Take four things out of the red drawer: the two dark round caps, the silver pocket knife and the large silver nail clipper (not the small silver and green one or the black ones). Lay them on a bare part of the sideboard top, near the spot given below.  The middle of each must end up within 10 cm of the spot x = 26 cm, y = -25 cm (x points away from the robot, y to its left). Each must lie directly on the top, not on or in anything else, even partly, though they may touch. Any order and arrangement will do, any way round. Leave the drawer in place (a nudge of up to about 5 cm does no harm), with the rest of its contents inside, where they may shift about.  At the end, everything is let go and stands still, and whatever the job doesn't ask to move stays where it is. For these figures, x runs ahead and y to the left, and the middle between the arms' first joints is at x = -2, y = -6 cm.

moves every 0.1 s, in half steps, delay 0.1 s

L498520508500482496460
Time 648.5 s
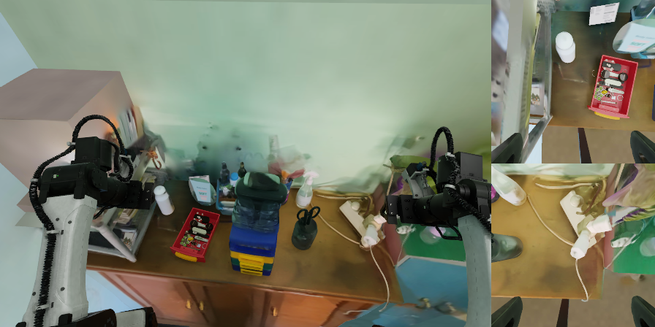C545 R604636335506589546600497493094 L424635347501587549600501495094

L495540518500464492460
L509570526499444488460
L528578531503432488474
L542576534509424487484
L544570536513416487500
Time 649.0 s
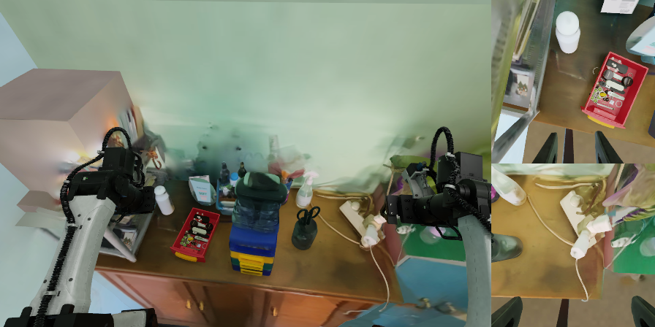C545 R604636335506589546600497493094 L429652349494591540598497520030

L544564540515410487500
L546568540513408487500
L550578541511408485500
L552584537507408486500
L552584533507408486500
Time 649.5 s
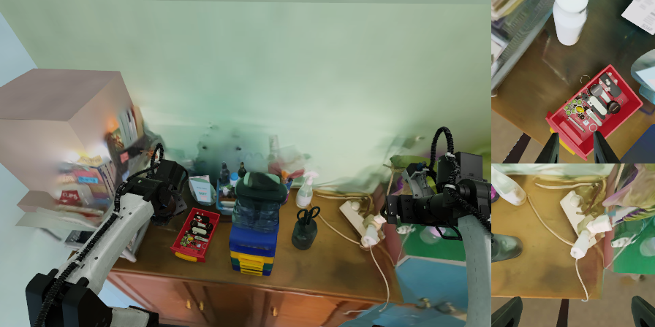C545 R604636335506589546600497493094 L443668355482592536578491562030

L554584529509408487500
L551586525507410488500
L551586523507410488500
L539584520508432492500
L533576520510454495500
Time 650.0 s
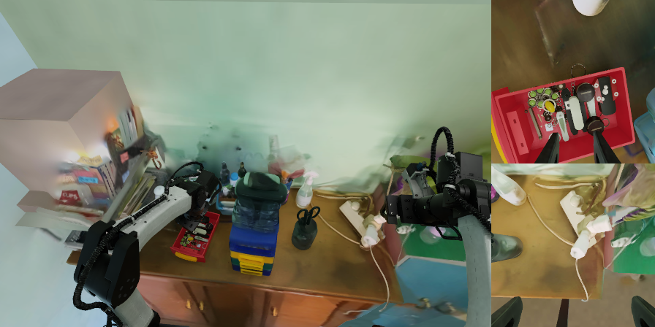C545 R604636335506589546600497493094 L455689359474594523539488591030

L517556513510474499500
L502548504506484502500
L494538496502490504500
L494530496500494506500
L492524496498496508500
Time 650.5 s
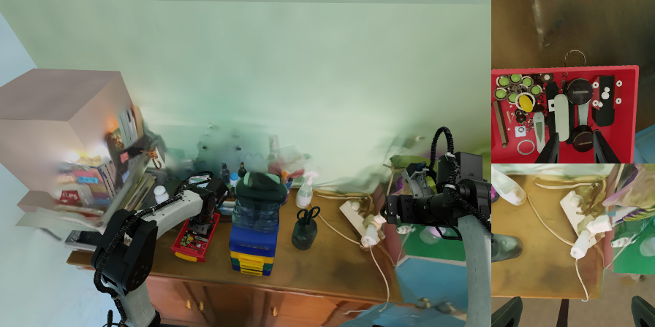C545 R604636335506589546600497493094 L459696362475593526528481594030

L492522492496498508500
L489518489496498508500
L489514487494498508500
L489512487494498508500
L489510489494498508500
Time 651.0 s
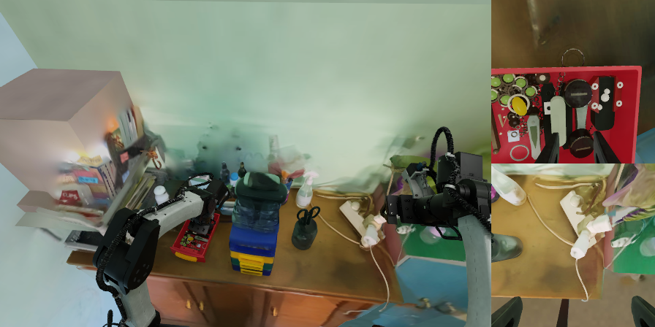C545 R604636335506589546600497493094 L459698363475593527528480594030

L489510489494498508500
L489510489494498508500
L489510489494498508500
L489510489494498508500
L489508489494500508500
L491504488496500506500
L493502488496500506500
L495504488496500504500
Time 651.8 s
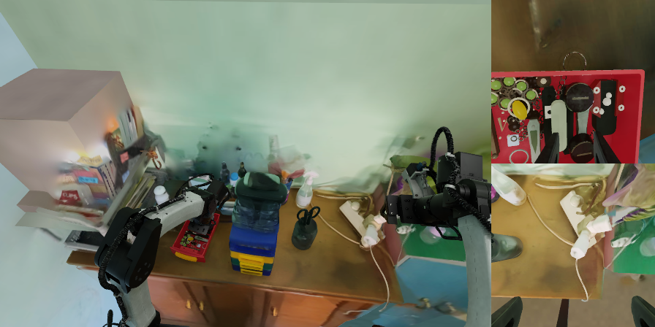C545 R604636335506589546600497493094 L458699363473593526527481594030

L495502488
L495502488494500504500
L495502488494500504500
L495502488494500504500
L495502488
L495502488
L497500490
L498500492
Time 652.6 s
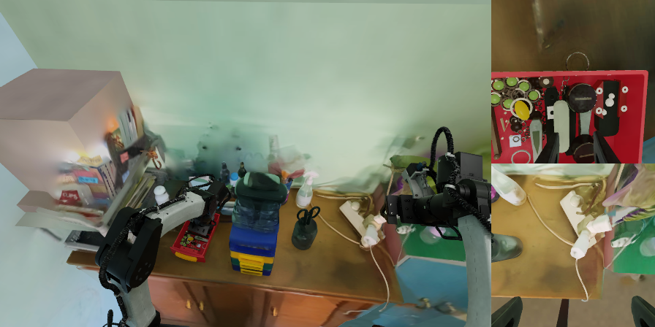C545 R604636335506589546600497493094 L458699362472593526527482595030

L498500492
L498500494
L498500494
L498500494
L498498496
L498498496
L498498496
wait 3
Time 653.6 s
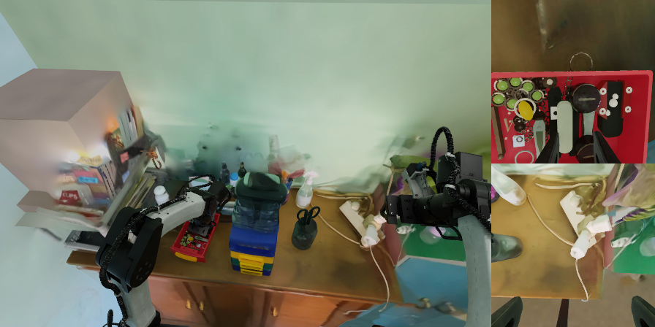C545 R604636335506589546600497493094 L458699361471593524527483595030

hold
hold
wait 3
L502508500498502500500
L502516500496502502500
L500526496492502502500
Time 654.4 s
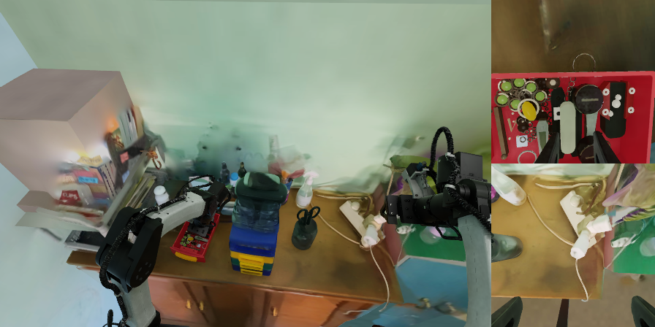C545 R604636335506589546600497493094 L457700361471593523527485595030

L500534496490500505500
L500528496492500502500
L500520498
L500508502
L502504502
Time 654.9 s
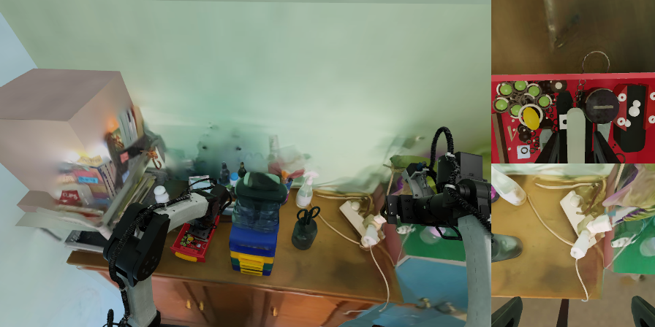C545 R604636335506589546600497493094 L457704360469593519528490596030

L502504502
L502504502
L502504502
L502504502
L502504502
L502504502
L502504502
L502504502
L502504502
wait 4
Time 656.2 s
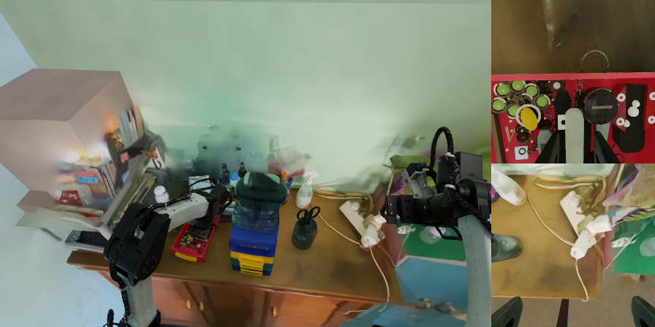C545 R604636335506589546600497493094 L457704360469593519528489596030

L500502500500500500470
L500502498500500500470
L500502498498500500486
L500502498498500500486
L500502498498500500486
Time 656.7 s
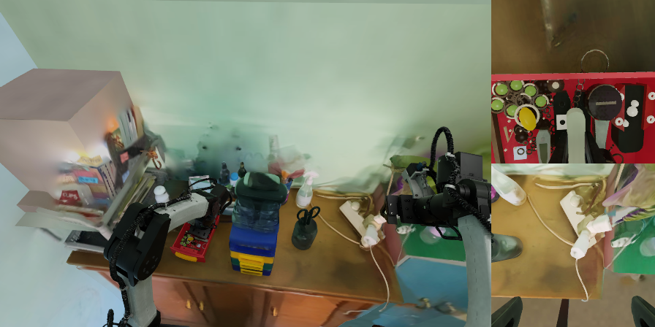C545 R604636335506589546600497493094 L457704360469593520528489595015

L490448495500500500490
L481394491502502498490
L474366457498522496490
L470352426496544492490
L476358389492564494490
L487382367486576501490
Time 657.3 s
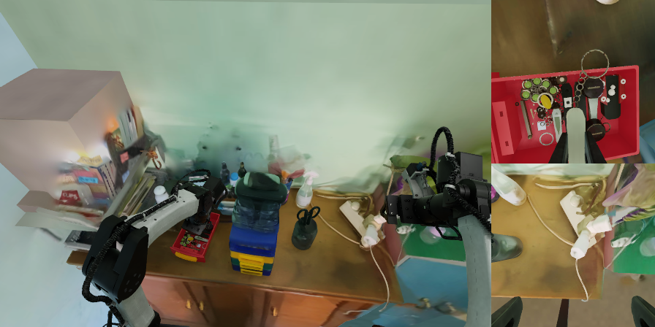C545 R604636335506589546600497493094 L456687356475593525538486591015

L512404359486584507490
L534414358488586507490
L557424363490586505490
L565428370492582504490
L582446383490578507490
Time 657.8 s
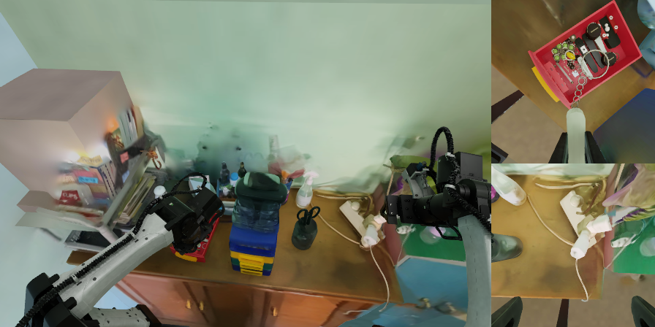C545 R604636335506589546600497493094 L464668329491594532582489556015

L594458395490574507490
L605468406492572504490
L616474418494572502490
L628476431498572496490
L639478438499572490490
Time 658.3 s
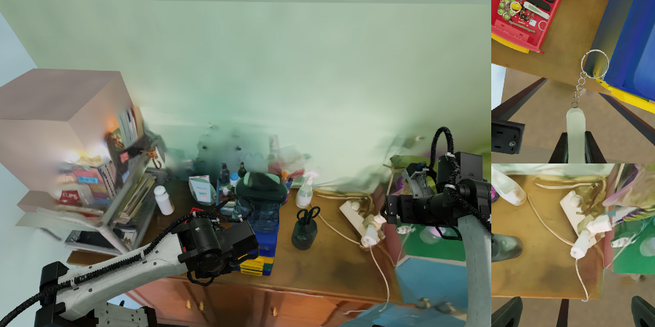C545 R604636335506589546600497493094 L488663311503596529599494508015

L647486450499574488490
L658490457499576488490
L665498469499578486490
L667502475499582484490
L664512493499582484490
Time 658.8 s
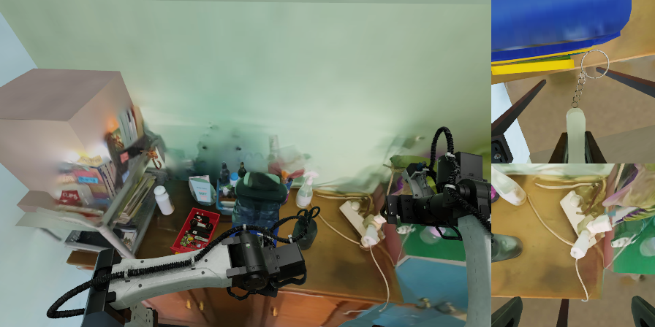C545 R604636335506589546600497493094 L515667303514597522593495464015

L665516507499582484490
L663526521499584484490
L658532529499588482490
L641544546497588484490
L627550555497588486490
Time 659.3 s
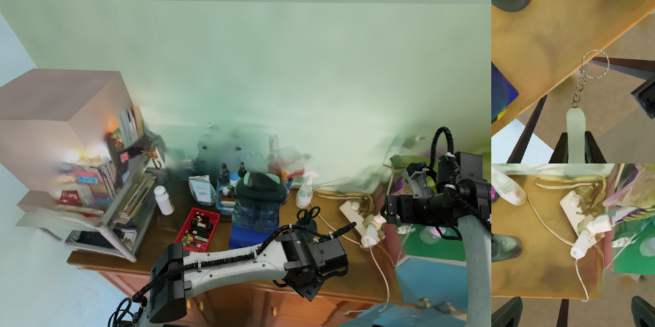C545 R604636335506589546600497493094 L543679308522597509565492425015

L614560566499572484490
L602568571499556484490
L569580558499536488490
L549588547497522490490
L527566525497514490490
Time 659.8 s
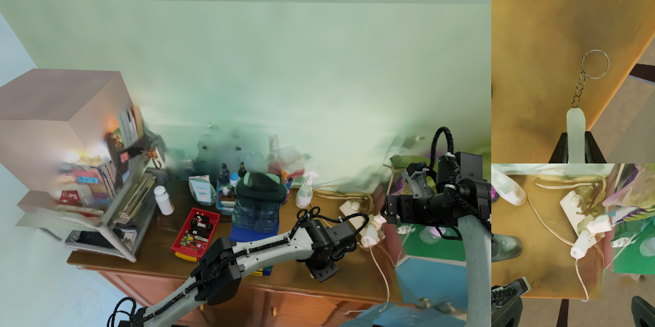C545 R604636335506589546600497493094 L558699321524597500541490409015

L525546513499510488490
L522528505499508486490
L524516505499506486490
L524506505501502488490
L522500505505498490490
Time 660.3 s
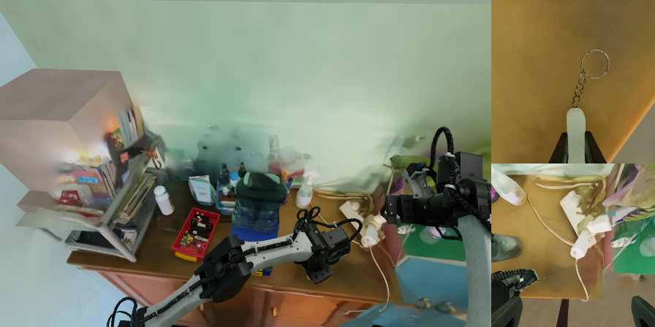C545 R604636335506589546600497493094 L559707322524597499538490408015

L518500505504498492514
L512500505504498494513
L512496505502498494511
L510496505
L510496505
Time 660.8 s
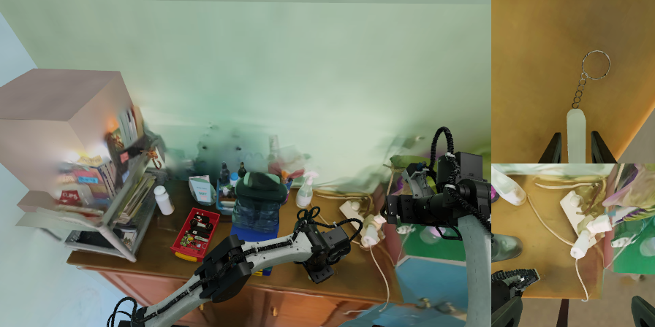C545 R604636335506589546600497493094 L560707323526597500538490408026

L510496505
L510496505
L510496505
L510496505
L510496505
L510496505
L510496505
L510496503
L506496504
L504498502
hold
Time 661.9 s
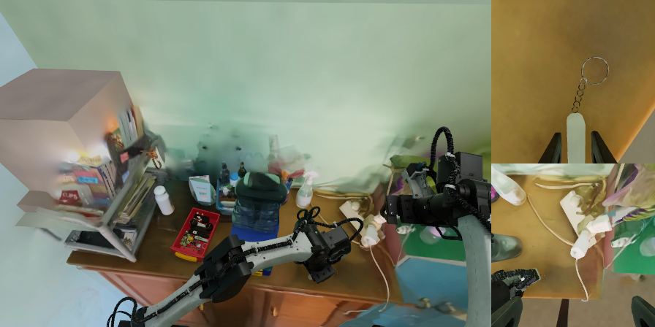C545 R604636335506589546600497493094 L561707323528596501538490408026

hold
L496440494502500498500
L491382488502500494500
L466352470502492498516
L445332451504484498516
L423324438508466492509
L408334433511450487500
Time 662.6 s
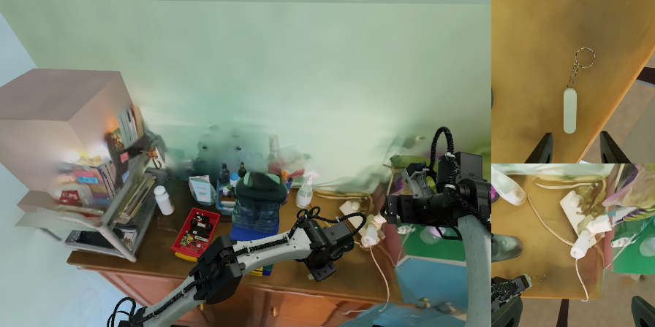C545 R604636335506589546600497493094 L557693320527596503543490410041

L387366442513436487500
L377392457513428489500
L354420474514424493500
L341432485516422497500
L332444497516422497500
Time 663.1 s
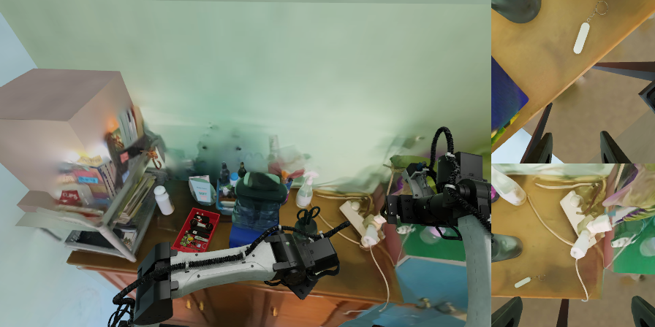C545 R604636335506589546600497493094 L530673307524595520575496434042

L332448503518422495500
L327458517518420495500
L323466528518420497500
L324474538518420499500
L324480544518422499500
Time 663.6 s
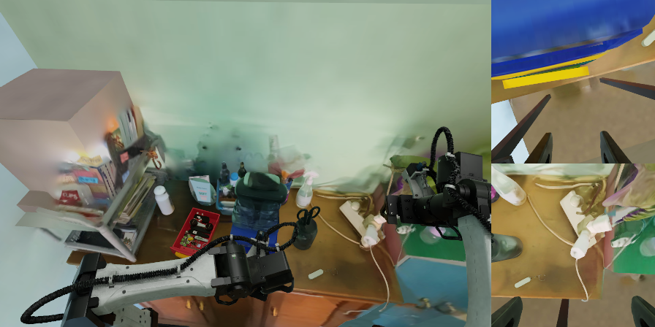C545 R604636335506589546600497493094 L500668307513592537596497473042

L325486558518422501500
L325488562518424501500
L342490577520430499500
L356490586522434499500
L371502601520438503500
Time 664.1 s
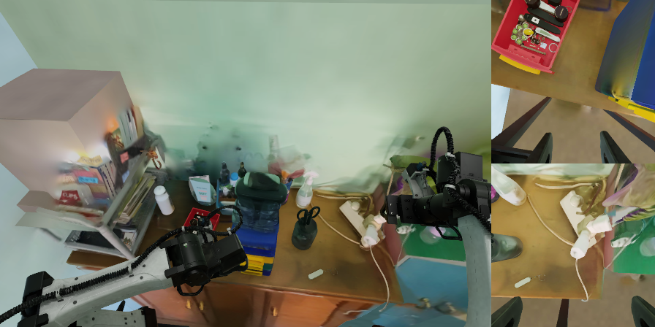C545 R604636335506589546600497493094 L470669320494589546597495523042

L386512610516438507500
L409508629518440503500
L430498644522440499500
L452504653524442497500
L471502662530440496500
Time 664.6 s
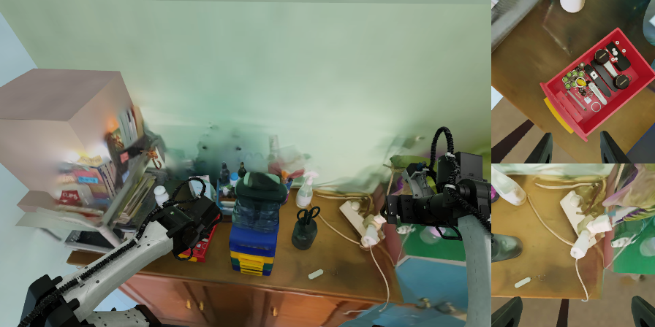C545 R604636335506589546600497493094 L451675344471586541576495564042

L492522653528458498500
L502544640522474501500
L501566592514488501500
L497576560512494501500
L496554532512498501500
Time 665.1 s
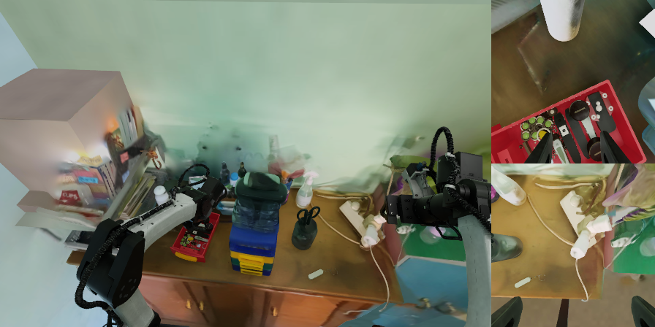C545 R604636335506589546600497493094 L452690365464584539564492577042

L493540516508498504500
L493520516508498504500
L493510514508498504500
L492506508506496504500
L494504502506496504500
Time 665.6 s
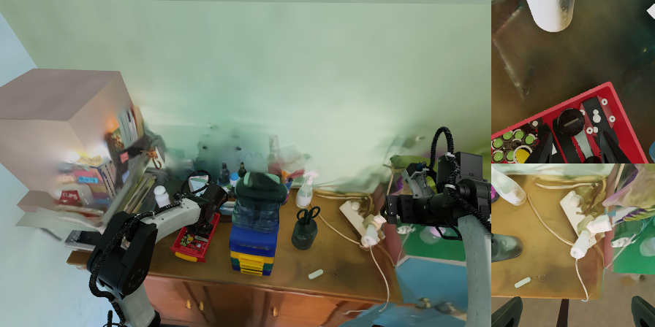C545 R604636335506589546600497493094 L452697367465584542563489577042

L494498502506496504500
L492496500504496506500
L490494501502496506500
L488494501502496506500
L490494501502498506500
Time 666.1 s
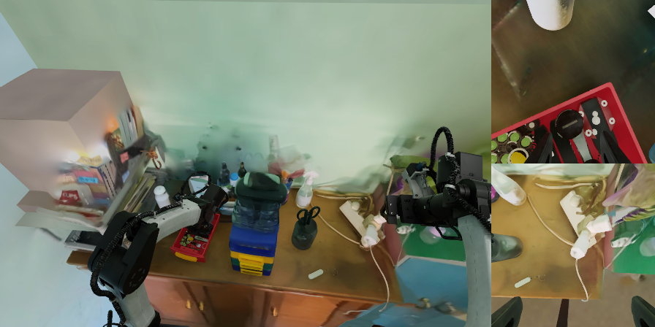C545 R604636335506589546600497493094 L452698367465584542562487577042

L490494501502498506500
L490494501502498506500
L488494499502498506500
L490494499502498506500
L490494499502498506500
L490492499502498506500
L488492499500498506500
L488492499500498506500
L484498501500496504500
L480502503498494502500
L480508503496494502500
L482512501494494502500
L488516499494496504500
L492518498492498504500
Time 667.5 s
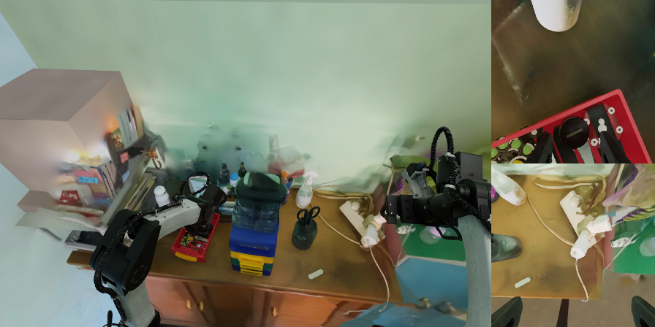C545 R604636335506589546600497493094 L451701367463584540561490579042

L498514498494500502500
L502508498
hold
L502496502
hold
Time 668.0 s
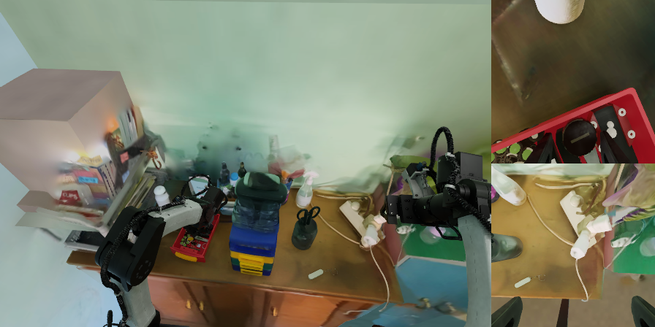C545 R604636335506589546600497493094 L450703367462585538561492579042

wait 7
L502496502
hold
hold
hold
L498498500500502502460
L498500500500502502460
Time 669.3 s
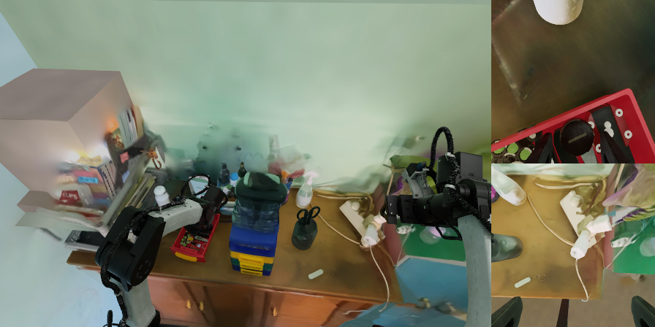C545 R604636335506589546600497493094 L451703367462585538560491579029

L498500500500502502472
L498498500500502502472
L498500500500502502472
L498452494502500500490
L497404490506500498490
L497382452502514498490
L497374412498530496490
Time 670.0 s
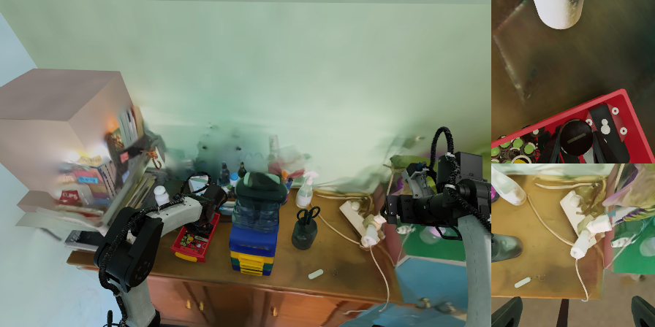C545 R604636335506589546600497493094 L451695367463584539560490579029

L507390371494544500490
L516420347488552509490
L529448340489552513490
L534460346493546514490
L548464355497544512490
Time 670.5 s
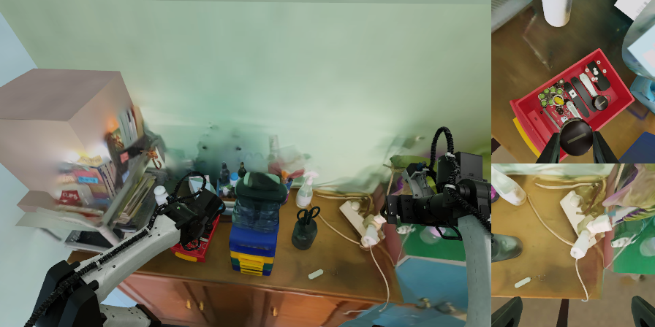C545 R604636335506589546600497493094 L457676346477584550579485560029

L557462367502540508490
L567480376501538512490
L574492388503536514490
L585494401505534512490
L593498411507532510490
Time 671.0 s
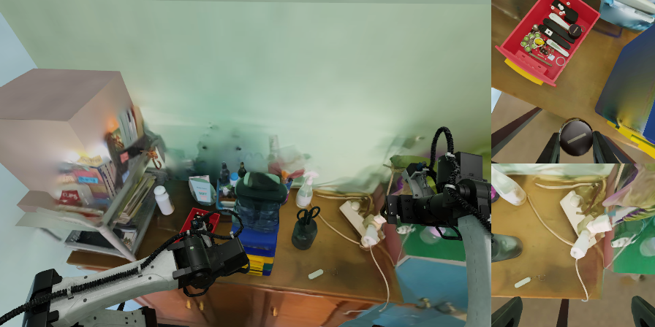C545 R604636335506589546600497493094 L479672317494584554597491524029

L612496424510534503490
L629496435512540497490
L639502448510542495490
L648506458510544493490
L657512469506548496490
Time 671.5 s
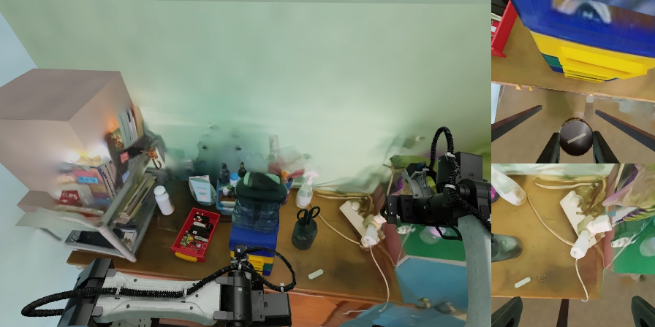C545 R604636335506589546600497493094 L505674302507583555600492498029

L663516473504552496490
L666518495504554496490
L667520511504556496490
L666522531506558496490
L665520549506558496490
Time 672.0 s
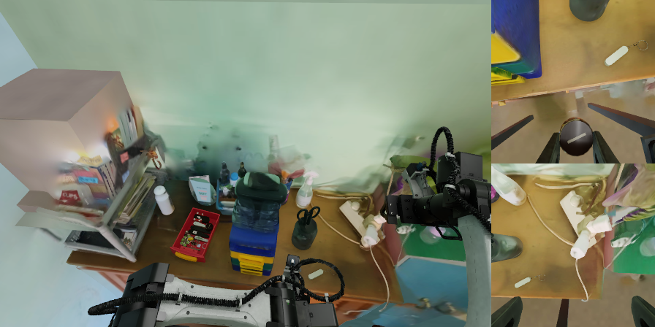C545 R604636335506589546600497493094 L532680300521583552596493472029

L658520567508560496490
L654520576508562494490
L645522588508556494490
L637524595508550494490
L616534602506538498490
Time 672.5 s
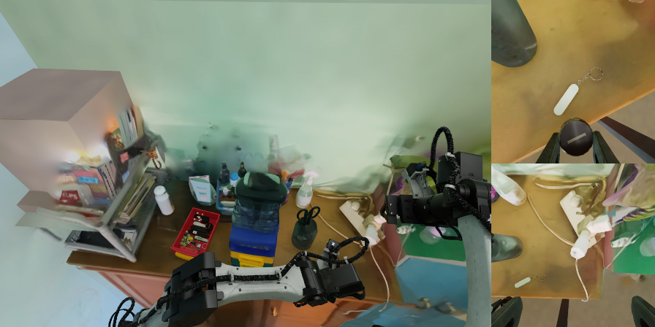C545 R604636335506589546600497493094 L562689319536582544583493444029

L594546603502528502490
L573552588502520500490
L556556573502516500490
L526562537502514502490
L515560511500512502490
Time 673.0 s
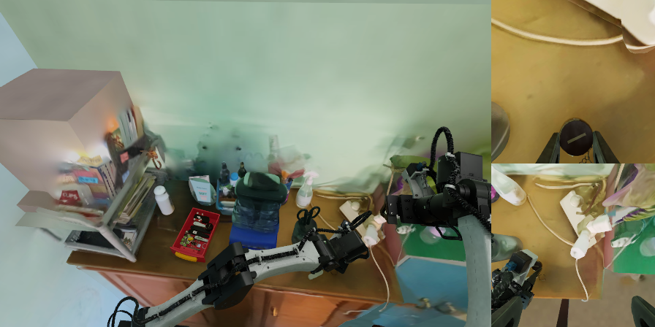C545 R604636335506589546600497493094 L576700338539582542579494438029

L510542497500512500490
L514534497502510498490
L514528497504504496490
L512526497506500498490
L508522498506500498514
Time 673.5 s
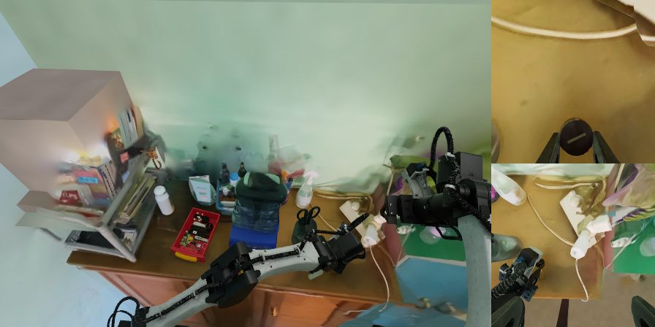C545 R604636335506589546600497493094 L575704337539582541577494437029

L506518502506500498513
L508516502504500498512
L508512502
L510510501
L510510501
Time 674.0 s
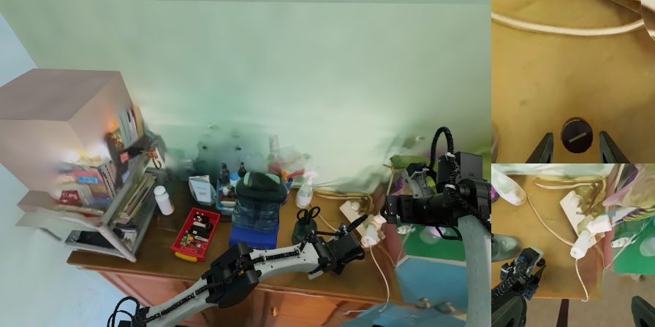C545 R604636335506589546600497493094 L575705338539582542578495437040

L510510501
L510508501
L510508501504500496500
L508506502
L508504502
L506506500
L506506500
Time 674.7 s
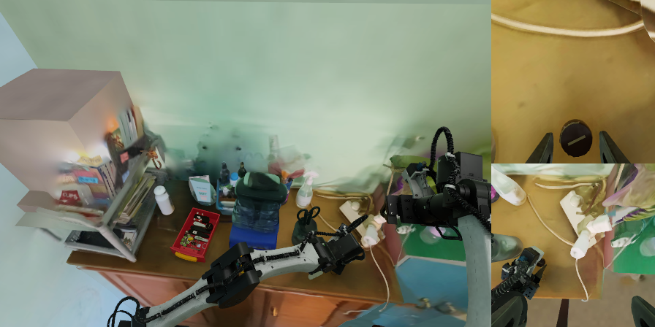C545 R604636335506589546600497493094 L576705338539582542578495437040

L506506500
L504506500
L504508500
L504506500
L504506500
L504508500
L504508500
L498442492
L491378486502500494500
L470348464502500498500
L455330444502500498500
L434320422
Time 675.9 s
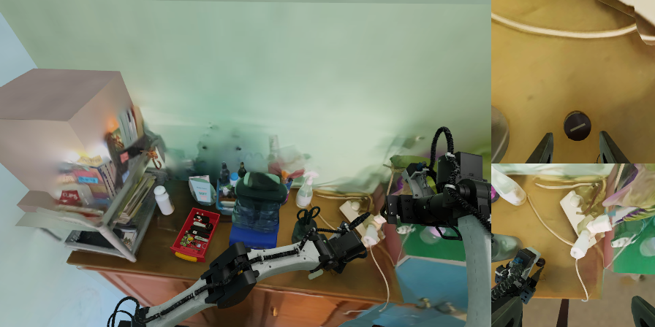C545 R604636335506589546600497493094 L573695335537583541578496438040

L417328412
L401356413506510496500
L399376419512518493500
L386400426512524493500
L388404428513528489500
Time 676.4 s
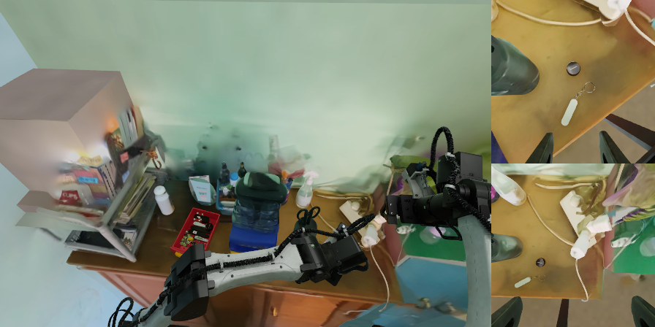C545 R604636335506589546600497493094 L554671317540583540574497432040

L384416430511532485500
L382424430509534483500
L373440445509534485500
L369452457509532487500
L356474470510534491500
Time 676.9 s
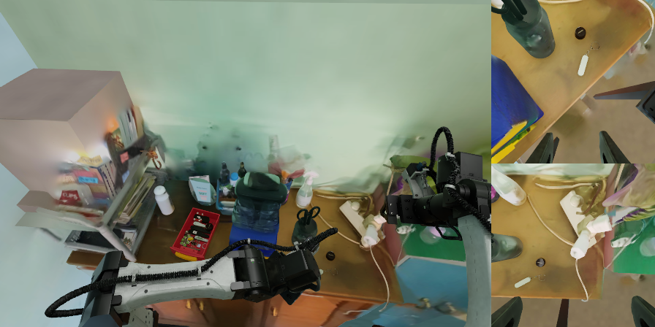C545 R604636335506589546600497493094 L526662306547580537562499422040

L346490476508534498500
L347500492510536497500
L350504506510536497500
L365512517510536499500
L379516519510538499500
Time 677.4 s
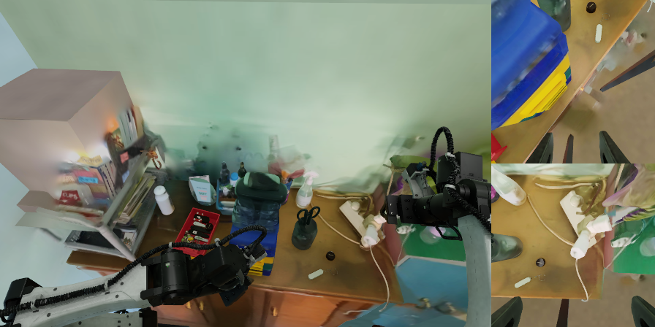C545 R604636335506589546600497493094 L494661309553577535552503415040

L405520521508540500500
L421522520508544500500
L442520529506548500500
L456518536504550498500
L463514556508552494500
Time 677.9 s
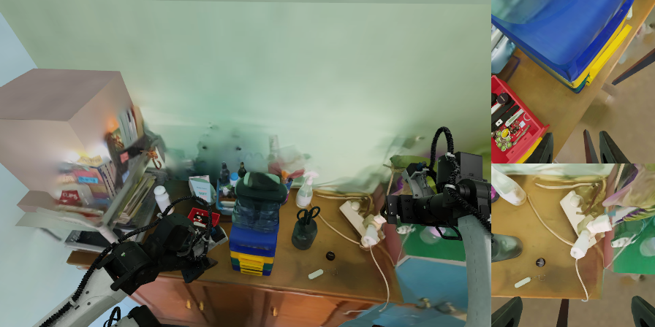C545 R604636335506589546600497493094 L474665322553578534546507412040

L468508576511554489500
L476494607525556485500
L485486629535558482500
L499496634539554482500
L508508640537548484500
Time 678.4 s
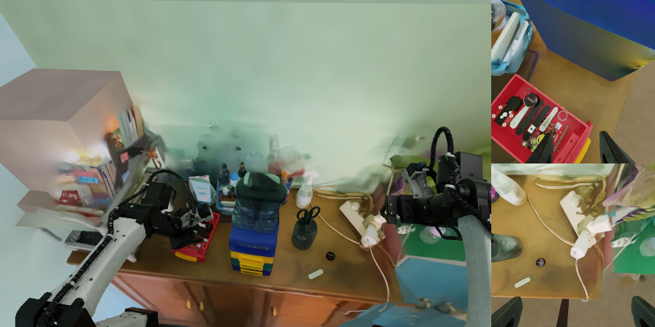C545 R604636335506589546600497493094 L464673347558579521528505404040

L519534625531536486500
L520552615527524486500
L522572571519516487500
L520582537513512487500
L519560515511510487500
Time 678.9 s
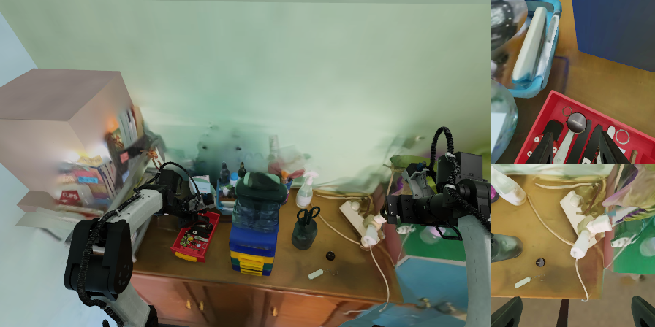C545 R604636335506589546600497493094 L465690366561577518517510402040

L516544501509508487500
L516520501511508487500
L516508499509508487500
L512508495506506492500
L508510494502504496500
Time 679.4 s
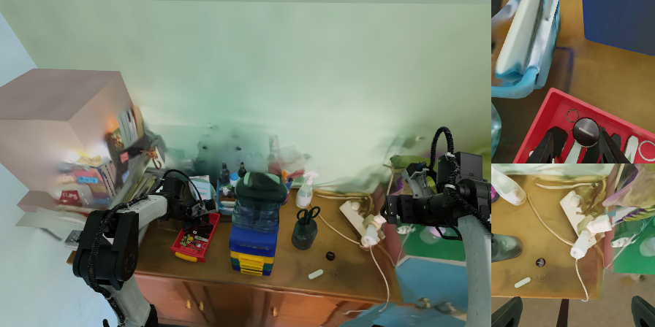C545 R604636335506589546600497493094 L465697367562576520517513402040

L507508490
L507506488
L507504488500502494500
L507504486500502494500
L507504486500504494500
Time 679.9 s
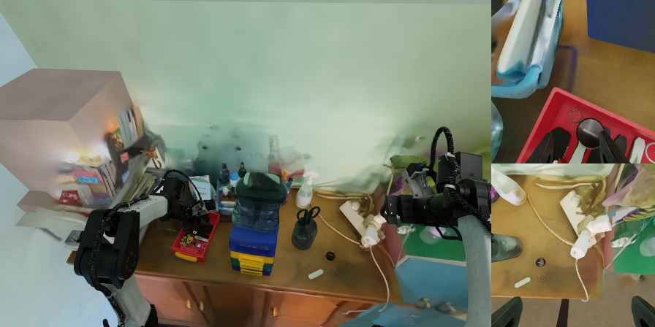C545 R604636335506589546600497493094 L465698368561576521517514402040

L507502486498504494500
L507500488500504494500
L507500488500504494500
L507500488500504494500
L507500488500504494500
L507500488500504494500
L507500488498502494500
L507496490500502494500
L506492496
